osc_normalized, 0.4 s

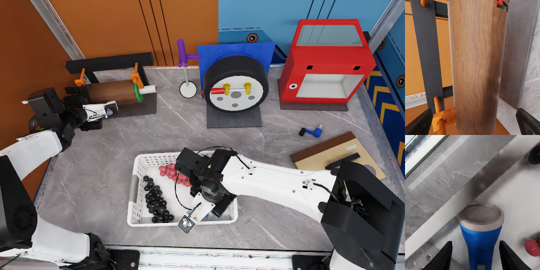R 160 14 41, -7 14 -99, 63 78 7, 58. L 460 393 143, 87 -6 -48, -49 -7 -87, 98. Camera -5 -11 720, 50 7 -86, 3 -100 -6

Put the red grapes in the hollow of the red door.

[0.069, 0.060, 0.226, 0.004, -0.021, -0.456, -0.98, 0.000, 0.000, 0.000, 0.000, 0.000, 0.000, -1.00]
